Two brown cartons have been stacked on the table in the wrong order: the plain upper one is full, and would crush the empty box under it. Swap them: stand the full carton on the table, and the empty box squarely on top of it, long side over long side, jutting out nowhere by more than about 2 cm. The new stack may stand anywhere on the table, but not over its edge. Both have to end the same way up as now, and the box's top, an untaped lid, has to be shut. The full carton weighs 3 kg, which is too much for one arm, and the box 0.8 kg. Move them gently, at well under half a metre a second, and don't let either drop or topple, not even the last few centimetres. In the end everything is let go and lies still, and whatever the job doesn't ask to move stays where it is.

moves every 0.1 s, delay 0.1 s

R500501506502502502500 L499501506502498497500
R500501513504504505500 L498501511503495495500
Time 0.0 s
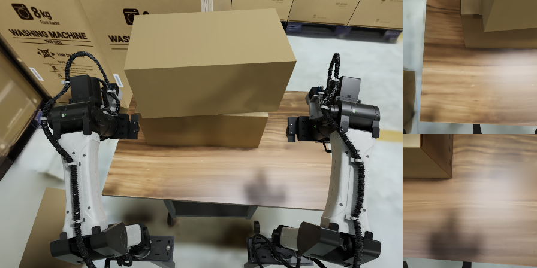C557 R575652346500589546600503496094 L439647350503586551600499496094

R501503525508507510500 L495502522507492490500
R501503536511510514500 L493501531510488485500
R502503543513512518500 L490502538512486482500
R502500546515512520500 L491499542514486480500
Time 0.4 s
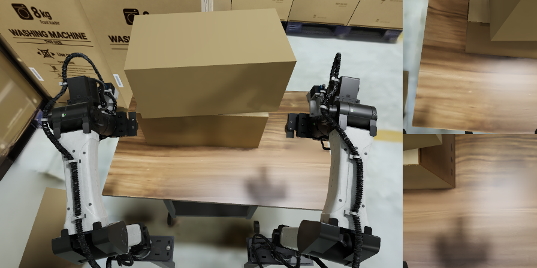C557 R575654351496587550599510490094 L437649354505584553600491504094

R502497546516512521500 L490497542516486479500
R502495546517511521500 L489494541517486479500
R502494545517510522500 L487493540517487479500
R503493544517510522500 L486492539517488479500
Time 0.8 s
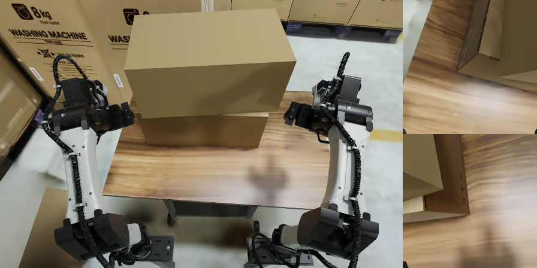C557 R576656363489579560594528481094 L433652363510577563595473518094

R504492543516509523500 L484492538517488478500
R504491541516508523500 L483491536518489478500
R504490539516506524500 L482490533518490477500
R504491537516505524500 L480489532519491477500
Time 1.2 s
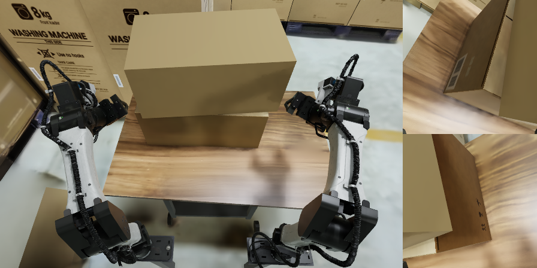C557 R578658374481568570584549476094 L427654372515567573584453527094

R505489535516504524500 L479488529519492477500
R505489533516503524500 L479487526519493478500
R505488529516502525500 L478486522519494478500
R505488526516500525500 L477486520519495478500
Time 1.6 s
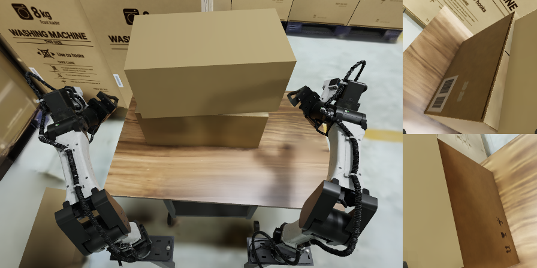C557 R580659382472555579569568477094 L419655378518554582568433529094

R504487523515498525500 L475487516519497477500
R504487520515497525500 L475488512519498477500
R503488515514495525500 L475489507519500477500
R502489511513493524500 L476488503519501478500
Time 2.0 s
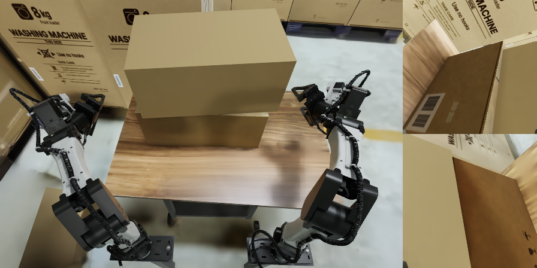C557 R582660388463539584550585483094 L410657381521538590547415525094

R501490506512491524500 L476489497518503478500
R499492502512489523500 L477491492518505478500
R497496495510487522500 L477495485516508479500
R495498491509485521500 L478500481515510479500
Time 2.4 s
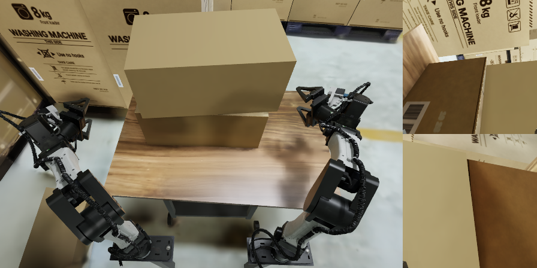C557 R584662390452522585528596491094 L400660379525521595524404515094

R492501487506483519500 L478505485512512481500
R489503485505483517500 L480510491510513484500
R489501486504485512500 L486507496508513489500
R487502491503487509500 L491503505506510495500
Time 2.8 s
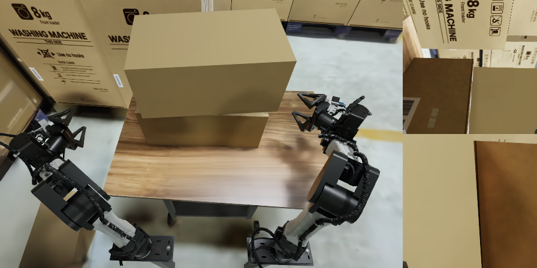C557 R582666387439508579508600496094 L390667375533506594501400506094

R486502496503489505500 L494497511505507500500
R486505499502491504500 L493493516505505503500
R487507499501492504500 L491492517505504504500
R488506500501493503500 L496494514504503504500
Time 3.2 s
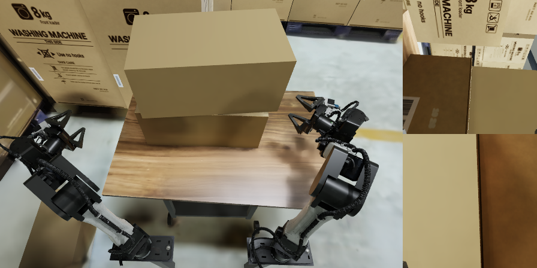C557 R580667386433503574501600498094 L386670377537502593495400504094

R488504502501495501500 L498496513503503503500
R488503503501496500500 L499496512503503503500
R489503505501497500500 L497496513503502503500
R490504506 L497497513502502503500
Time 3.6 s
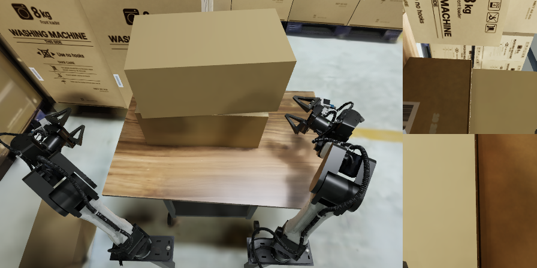C557 R577669387430501572500600498094 L385671380538501592496400503094

R492505508 L497497513502501502500
R492504508 L496497513502501502500
R494503507 L496499511
R497501507 L497498509
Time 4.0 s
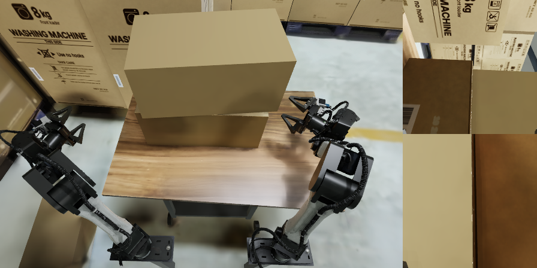C557 R575670388428501570500600498094 L385671383539501592496400503094

R500500506 L497495507502500502500
R501500506 L498494506502500503500
R501500506 L498494506502500503500
R501500506 L498494506502500503500
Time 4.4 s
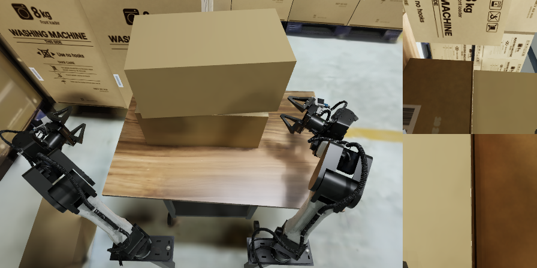C557 R574670388428501569500600498094 L385672383540501592496400503094

R501499505 L498496505
R500497504 L498499503
R500496503 L498501501
R501496502
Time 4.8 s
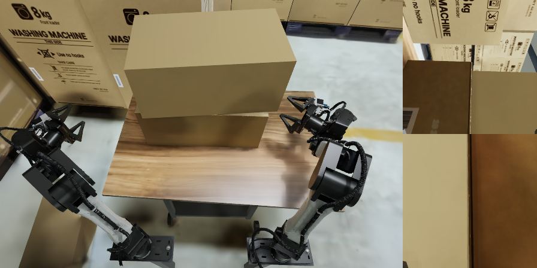C557 R574671389429501570499600498094 L384671384540501592498400502094

R501497501
hold
hold
hold
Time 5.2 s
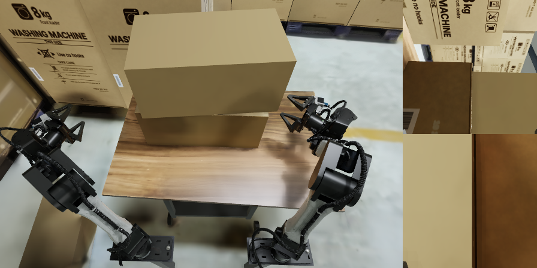C557 R574670389429501570500600499094 L384671385540501592498400502094

R495500500500498500500
R489500500500496500500
R483501501499494500500
R481501500499493500500
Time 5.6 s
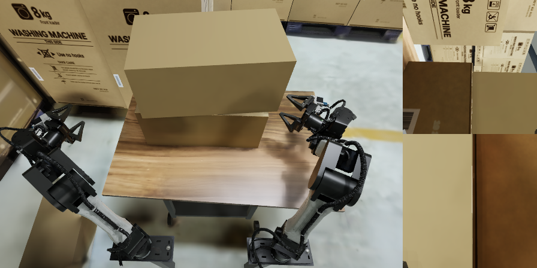C557 R573670390428501569500600499094 L384671385540501592498400502094

R486501499499495500500
R490503498499496501500
R491504497498497501500
R491504497
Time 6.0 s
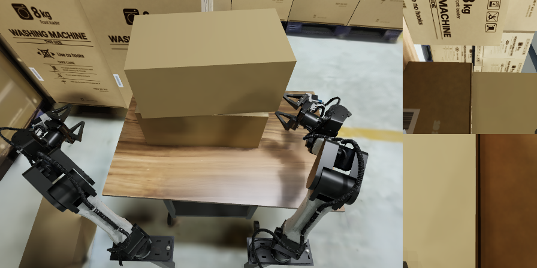C557 R569669390425500567500600500094 L384671385540501592498400502094

R490503497
R491503497
R492503497
R493503497
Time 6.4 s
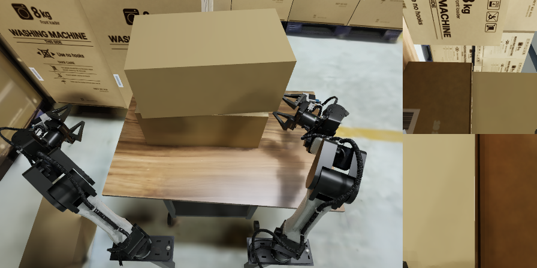C557 R567669391424500566500600500094 L384671385540501592498400502094

R491503497
R490503496
R489503496
R489503495
